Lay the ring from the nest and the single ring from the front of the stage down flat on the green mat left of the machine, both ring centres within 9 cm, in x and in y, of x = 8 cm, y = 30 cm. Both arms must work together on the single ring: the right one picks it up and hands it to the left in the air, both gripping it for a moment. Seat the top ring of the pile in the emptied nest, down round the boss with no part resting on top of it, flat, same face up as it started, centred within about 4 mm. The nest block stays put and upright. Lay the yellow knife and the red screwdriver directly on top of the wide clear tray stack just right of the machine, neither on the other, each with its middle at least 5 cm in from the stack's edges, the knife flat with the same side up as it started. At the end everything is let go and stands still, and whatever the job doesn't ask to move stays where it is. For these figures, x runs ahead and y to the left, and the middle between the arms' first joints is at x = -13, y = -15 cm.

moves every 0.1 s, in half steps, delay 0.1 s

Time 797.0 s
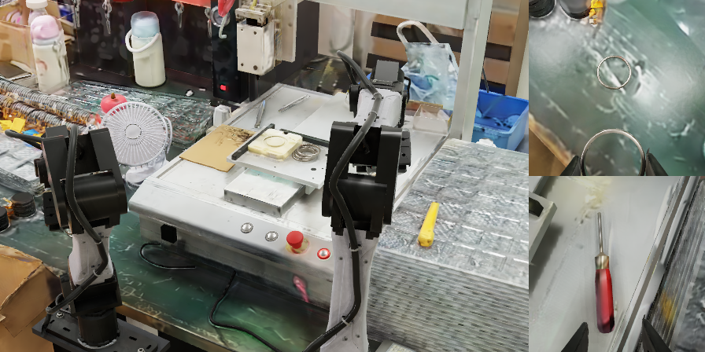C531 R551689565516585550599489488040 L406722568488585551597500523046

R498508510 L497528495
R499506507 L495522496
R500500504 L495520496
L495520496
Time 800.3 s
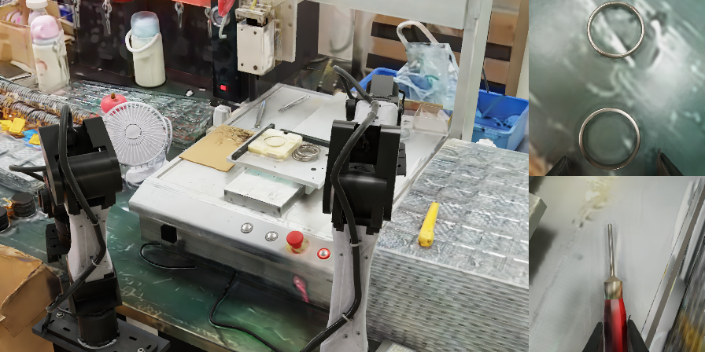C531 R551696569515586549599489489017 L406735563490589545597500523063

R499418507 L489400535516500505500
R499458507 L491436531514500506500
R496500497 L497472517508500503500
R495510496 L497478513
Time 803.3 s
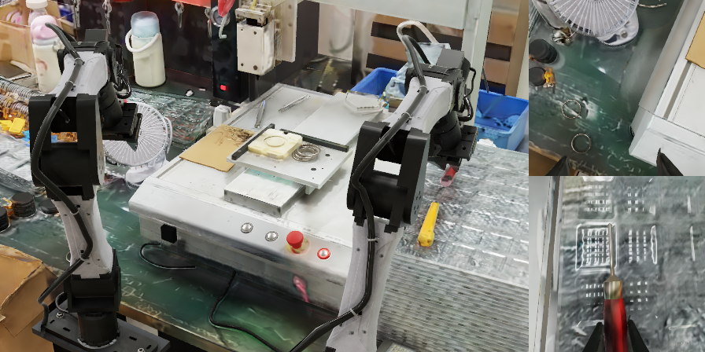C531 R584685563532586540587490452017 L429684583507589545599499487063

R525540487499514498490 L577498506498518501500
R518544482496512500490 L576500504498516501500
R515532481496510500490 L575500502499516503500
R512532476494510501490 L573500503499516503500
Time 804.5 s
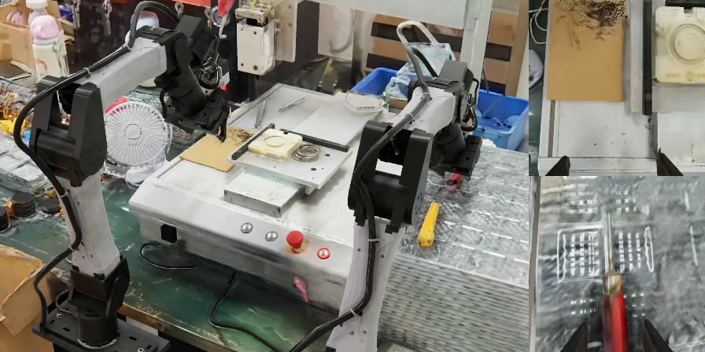C531 R585690563534586539585489449041 L474678583526587541586498449063

R519448493501508497500 L580498511504518503500
R519444493503508496506 L580500511504518503500
R518450491501510497506 L583500509504518503500
R517456489499508498500 L581502508504518503500
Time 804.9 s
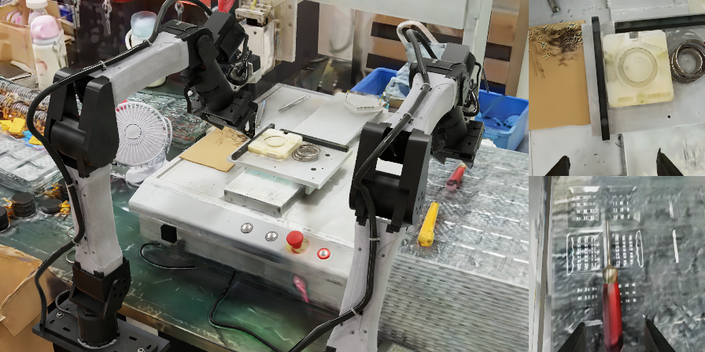C531 R585680562534586539585489449046 L489675583532586539579498439063

R510458479501508497530 L580510506504516503500
R505464470501508497530 L573514507502514504500
R501466463499508498514 L567516508502512504500
R499456462503508496500 L555516510502508504500
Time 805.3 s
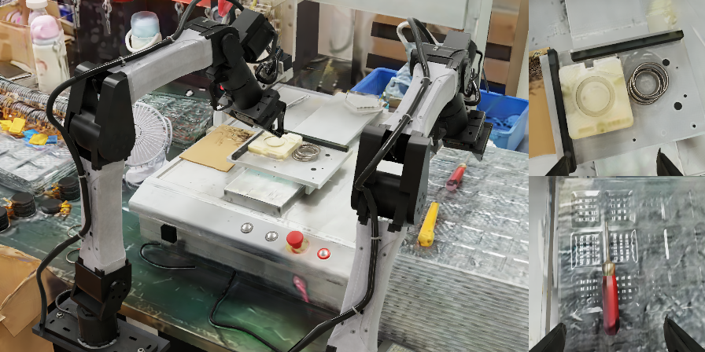C531 R584678560532587536586489449076 L502675583536586536573498431063

R503450471508508494500 L534516510502504504500
R504448473510508493515 L528518510
R503456471506508495515 L526520511
R503466471504510495508 L528522510
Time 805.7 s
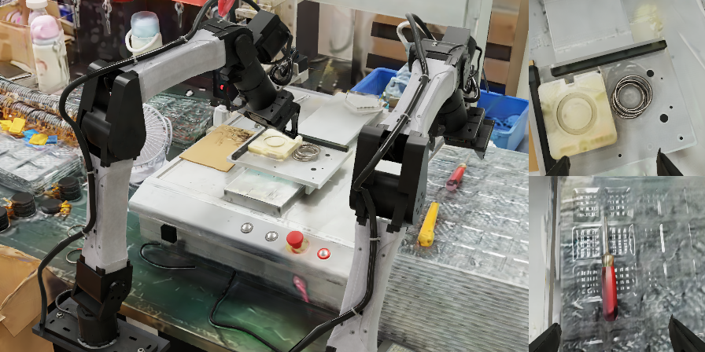C531 R583673558533586538586489449090 L507676583537586536571498430063

R504474473503508496500 L525524510
R504474473503508496500 L523522511
R502474472503508496500 L522520511
R502476472503508496500 L522522511
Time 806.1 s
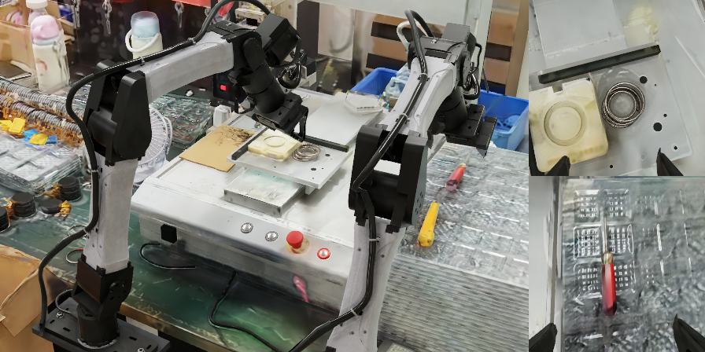C531 R583672557534586538585489449090 L509677583537586535571498430063

R502478472501508497500 L519522511
R502482474501508497500 L514520511
R504484478501508497500 L510516511
R505482479503508496500 L508514512
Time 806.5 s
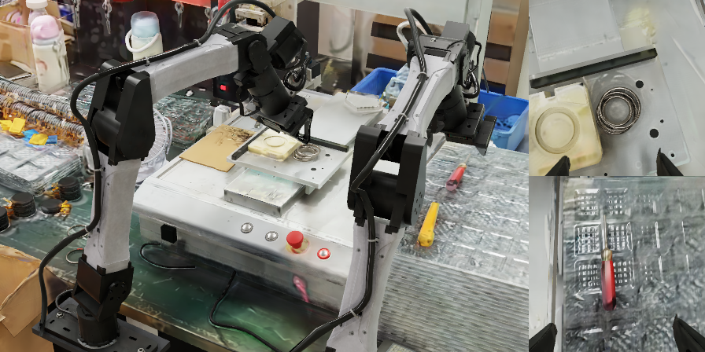C531 R582671556534586538585489449090 L511678583537586535571498430063

R505482479503508496500 L507514510
R505484479501508497500 L507516510
R505484479501508497500 L507516510
R507488483501508497500 L504514507
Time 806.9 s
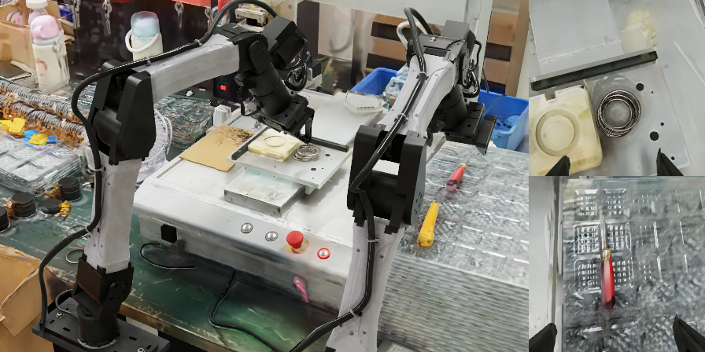C531 R582670555534586538585489448090 L512679583537586536571499430063

R505494488 L502508504
R505500493
R505504497
R504504498
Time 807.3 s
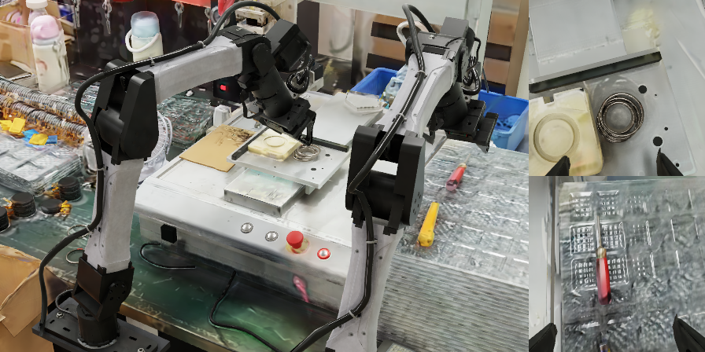C531 R582668554536585538583489446090 L512680584536586537572500430063

R502504499
R502504499
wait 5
L506506504
L511512508500502500500
L522520516
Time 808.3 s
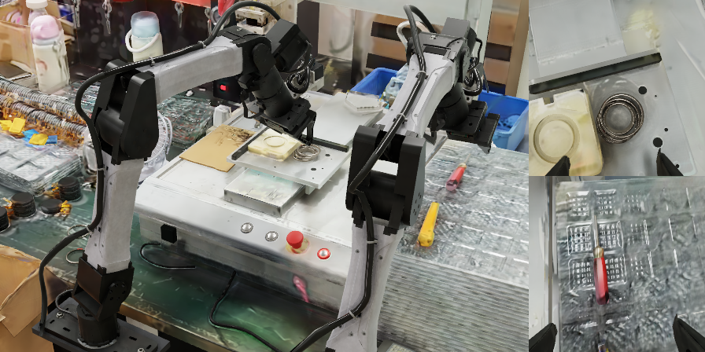C531 R583668553537585538583489445090 L513680585536586537572500430063

L531526520
L527528518
L520526512
L507522505
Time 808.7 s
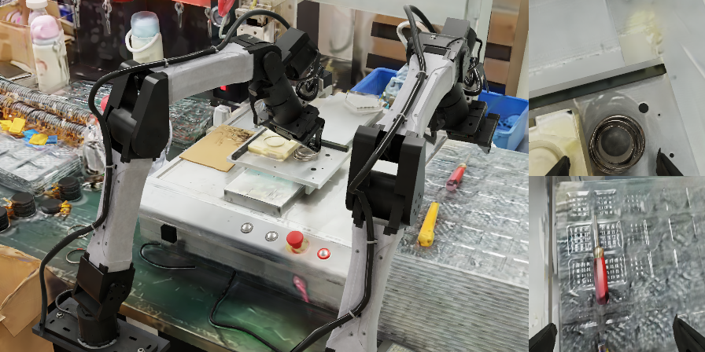C531 R583668553537585538583489445090 L517685588536586536571500430063

L498528496
L491534491496502505500
L487526488496502505500
L491514491499502503478
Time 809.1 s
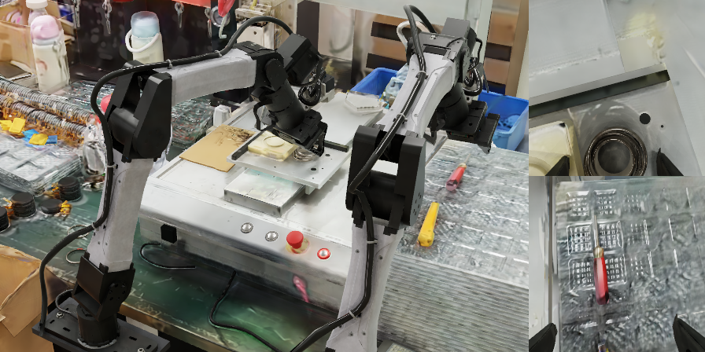C531 R583669553537585538583489445090 L518688589537585537571500430063

L488514490497502504478
L486514487496502505480
L487514484496502505485
L488510486495502503486
